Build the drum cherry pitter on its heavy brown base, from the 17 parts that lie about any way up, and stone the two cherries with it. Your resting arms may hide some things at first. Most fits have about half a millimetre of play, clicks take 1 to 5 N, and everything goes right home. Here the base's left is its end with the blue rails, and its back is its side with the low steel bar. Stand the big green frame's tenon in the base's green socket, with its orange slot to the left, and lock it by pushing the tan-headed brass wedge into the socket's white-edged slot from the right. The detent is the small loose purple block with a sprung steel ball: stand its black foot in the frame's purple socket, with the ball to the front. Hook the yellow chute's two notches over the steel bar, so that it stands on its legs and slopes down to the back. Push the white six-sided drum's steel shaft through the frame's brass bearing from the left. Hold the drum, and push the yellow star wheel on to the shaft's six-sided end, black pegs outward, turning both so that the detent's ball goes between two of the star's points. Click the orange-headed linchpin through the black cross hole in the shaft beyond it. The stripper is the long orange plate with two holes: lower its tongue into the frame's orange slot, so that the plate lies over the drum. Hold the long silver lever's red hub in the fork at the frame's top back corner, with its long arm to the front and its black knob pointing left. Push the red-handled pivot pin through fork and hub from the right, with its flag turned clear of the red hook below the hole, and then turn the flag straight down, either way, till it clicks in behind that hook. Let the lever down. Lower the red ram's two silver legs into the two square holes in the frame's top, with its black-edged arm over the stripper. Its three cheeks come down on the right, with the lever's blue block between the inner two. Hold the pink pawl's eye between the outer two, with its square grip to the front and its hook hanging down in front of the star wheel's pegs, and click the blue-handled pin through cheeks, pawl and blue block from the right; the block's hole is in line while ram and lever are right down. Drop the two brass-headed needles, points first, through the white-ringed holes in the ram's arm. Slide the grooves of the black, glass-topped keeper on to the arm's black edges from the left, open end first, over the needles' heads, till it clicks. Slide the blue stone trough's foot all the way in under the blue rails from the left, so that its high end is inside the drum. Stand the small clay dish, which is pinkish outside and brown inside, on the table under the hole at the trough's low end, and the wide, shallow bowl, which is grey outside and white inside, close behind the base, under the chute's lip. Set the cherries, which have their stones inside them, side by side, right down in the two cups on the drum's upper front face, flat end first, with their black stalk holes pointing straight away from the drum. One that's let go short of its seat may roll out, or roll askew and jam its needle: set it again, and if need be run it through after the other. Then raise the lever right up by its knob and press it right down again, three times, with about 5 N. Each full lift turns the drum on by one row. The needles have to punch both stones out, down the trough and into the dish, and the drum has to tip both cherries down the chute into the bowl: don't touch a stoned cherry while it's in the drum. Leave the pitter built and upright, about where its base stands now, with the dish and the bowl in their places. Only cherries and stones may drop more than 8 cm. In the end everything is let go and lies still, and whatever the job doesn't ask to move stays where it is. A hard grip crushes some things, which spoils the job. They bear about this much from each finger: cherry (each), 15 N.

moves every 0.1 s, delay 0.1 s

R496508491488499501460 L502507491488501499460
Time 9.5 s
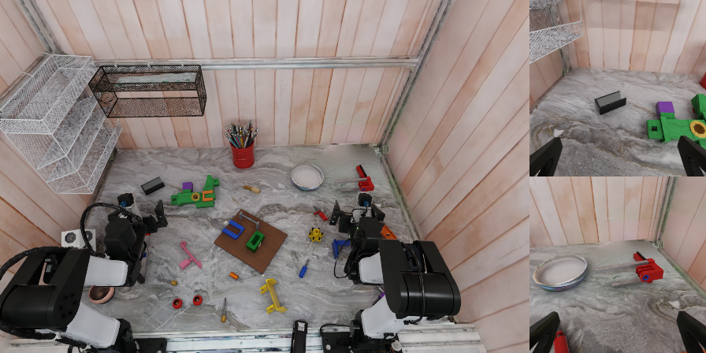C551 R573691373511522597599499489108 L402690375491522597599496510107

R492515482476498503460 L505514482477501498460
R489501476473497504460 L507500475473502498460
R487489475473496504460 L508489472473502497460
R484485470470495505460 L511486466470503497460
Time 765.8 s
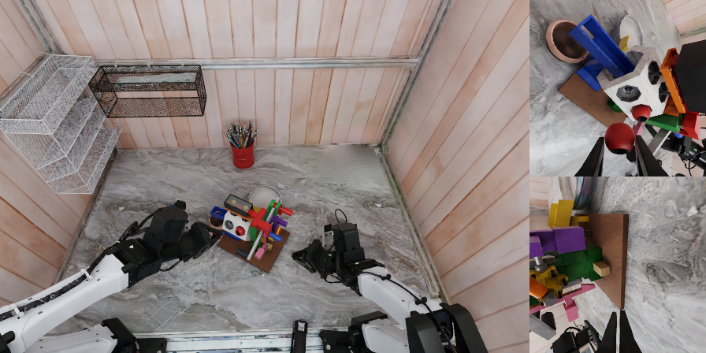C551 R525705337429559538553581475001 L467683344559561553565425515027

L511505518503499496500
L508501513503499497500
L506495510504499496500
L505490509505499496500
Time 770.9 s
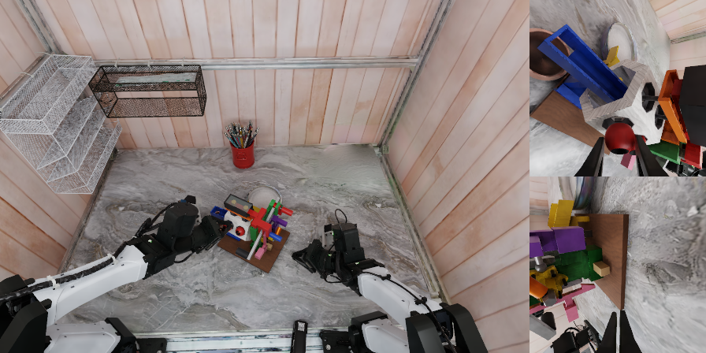C551 R525705337429559538553581475001 L472687351561558555562422513027

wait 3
L501501502
L502501504
L503502505
L503501506
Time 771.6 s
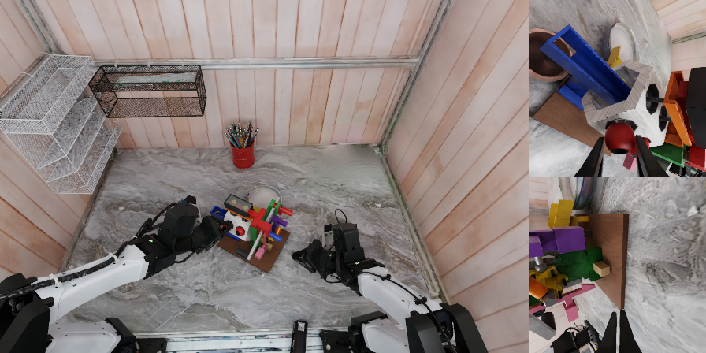C551 R525705337429559538553581475001 L472688351560558555563423513027

L504499506
L503499506
L502499504
L502498503
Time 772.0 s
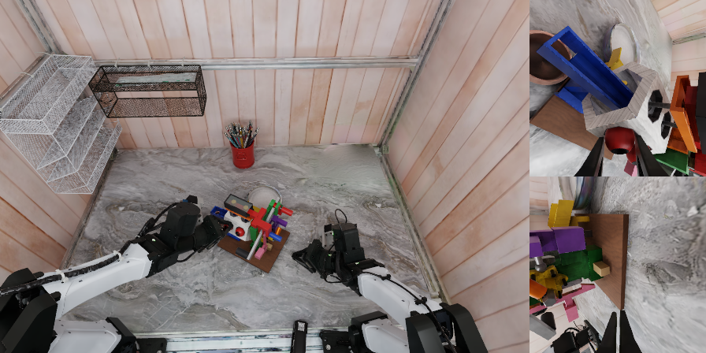C551 R525705337429559538553581475001 L472689353561558555562423513027

L502498503
L502498503
L502498502
L502498502
L502498502
L502498502
L502498502
L502498502
L501495504501499499514
L500492504502499498506
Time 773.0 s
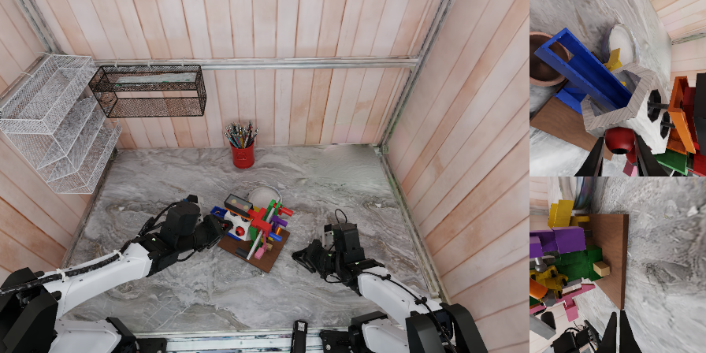C551 R525705337429559538553581475001 L472689353561557555562423512032

L499493503
L499494502
L491494493499499501500
L484494484497500502500
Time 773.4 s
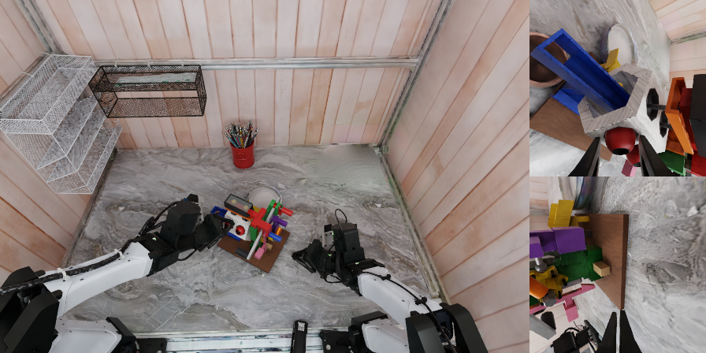C551 R525705337429559538553581475001 L473688353561557555562422512034

L479488473494499498500
L478483465493499495500
L486485456487498484506
L494488450481497475506
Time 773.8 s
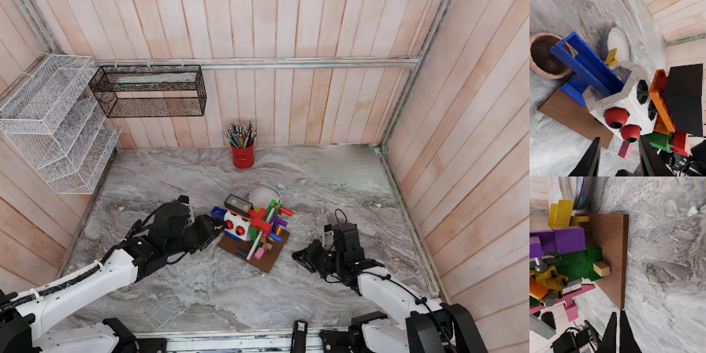C551 R525705337429559538553581475001 L468681347563554555557419514036

L502495450476498470500
L508497452474499467500
L515501460476500470500
L519503467479501473500
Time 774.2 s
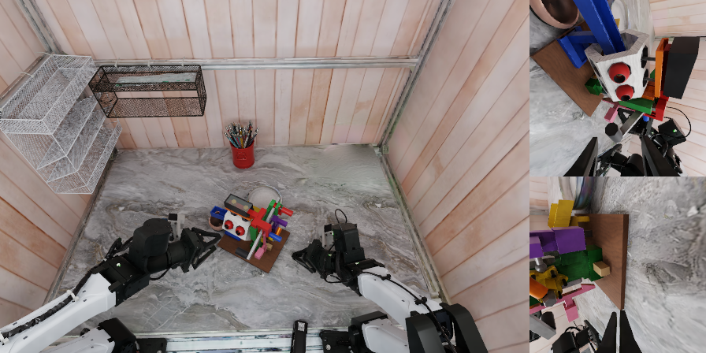C551 R525705337429559538553581475001 L467681334575546548532412534039

L522501481487501481500
L522499494494501488500
L519502500497501494500
L515508500498501498500
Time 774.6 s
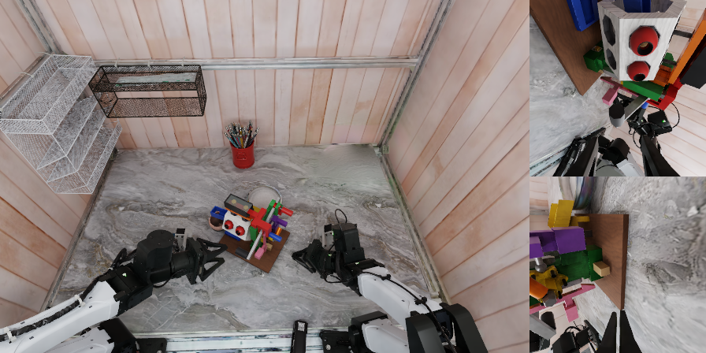C551 R525705337429559538553581475001 L474684330581542541522413544039

L509503499
L505498498
L502495499501500497500
L502495498
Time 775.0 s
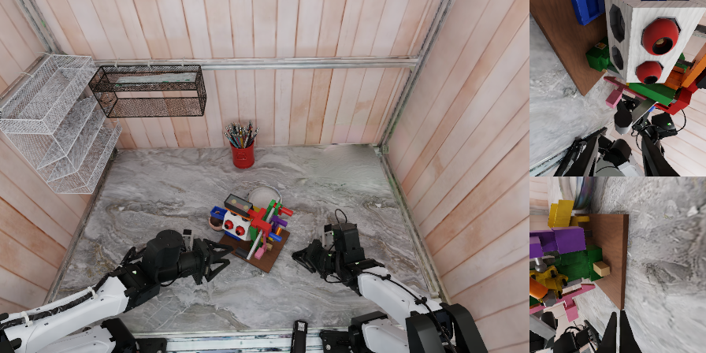C551 R525705337429559538553581475001 L476686330581542540523414545039

L501496497
L501497497
L501498497
L501498497
L501498497
L501498497
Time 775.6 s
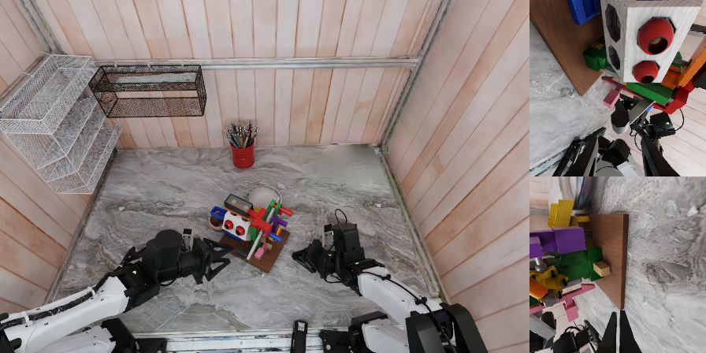C551 R525705337429559538553581475001 L476686330582541540522413544039

L500498497
L500499497
L500499497
L500499497
L500499497
L500499497
L500499497
L500499497
L500499497
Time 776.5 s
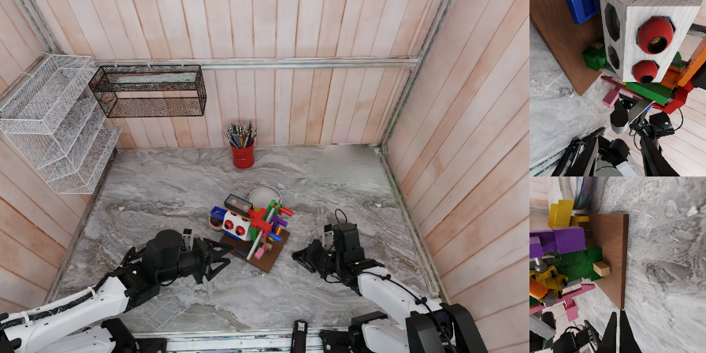C551 R525705337429559538553581475001 L476685330582541540522413545039

L500499498
hold
hold
hold
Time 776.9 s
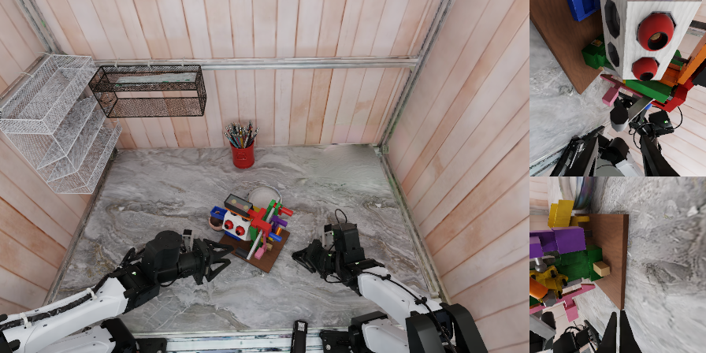C551 R525705337429559538553581475001 L476685329582540540521413545039

hold
L508499505502499499500
L514499509503499497500
L515499510503499497500
L514501511502499498500
L513499510503499498500
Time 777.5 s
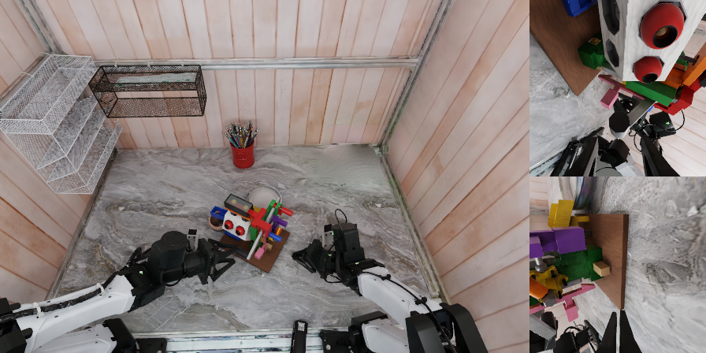C551 R525705337429559538553581475001 L480687331583539540520412544039

L513500509
L511498509
L509497508501499499500
L508498508
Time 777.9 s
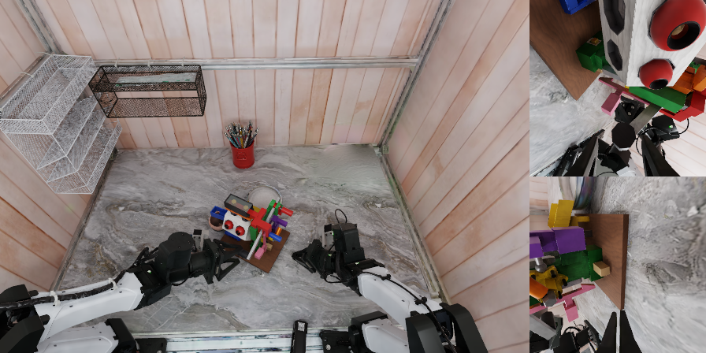C551 R525705337429559538553581475001 L482689331583539540520412544039

L509500507500500500500
L509502506500500501500
L507499506
L506496505
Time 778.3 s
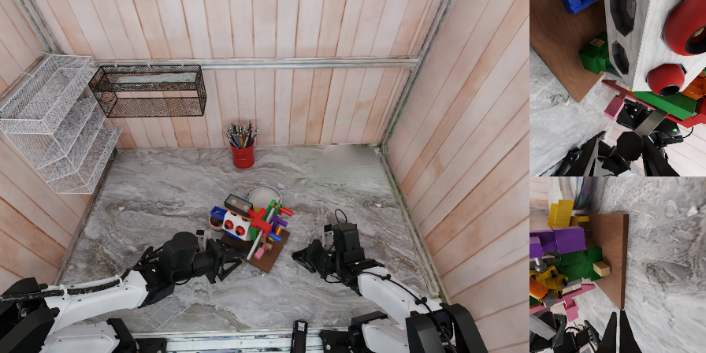C551 R525705337429559538553581475001 L484691332583541539522413545039

L504495506
L504495506
L504495505
L504495505
L504495505
L504495505
L504495505
L504496505
L504496505
L503497504
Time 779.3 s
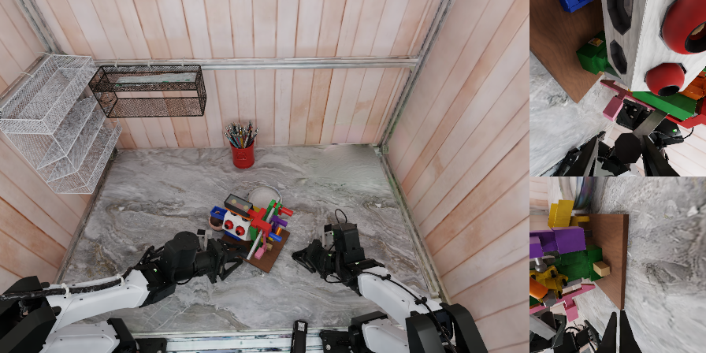C551 R525705337429559538553581475001 L484690332583540540521413544039

L502498503
L502498503
L502498503
L502498503
L502498503
L501499502
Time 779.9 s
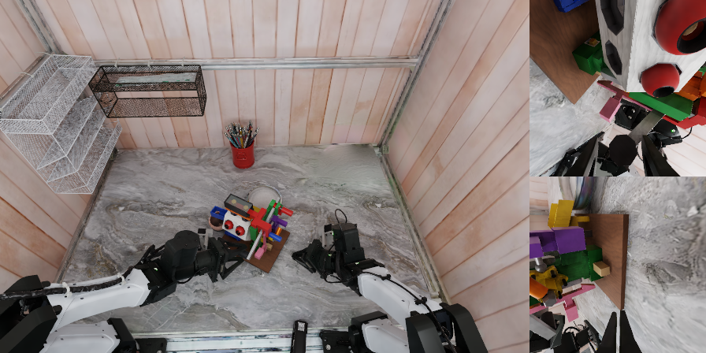C551 R525705337429559538553581475001 L485690333583540540521413544039

hold
hold
L500501500499500501469
L500501500499500501469
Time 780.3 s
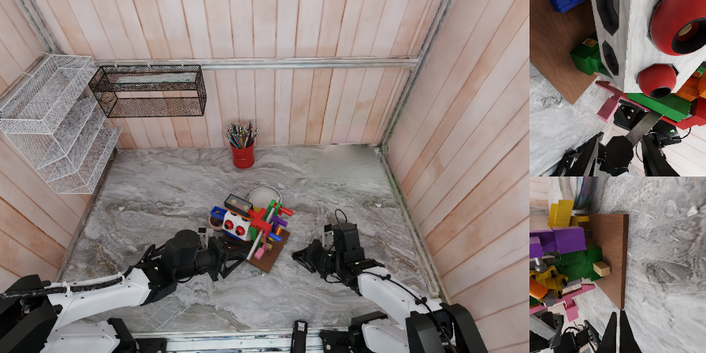C551 R525705337429559538553581475001 L485689333583540540521412544025

L499502500499500501483
L499502500499500501488
L499502500499500501488
L499502500499500501488
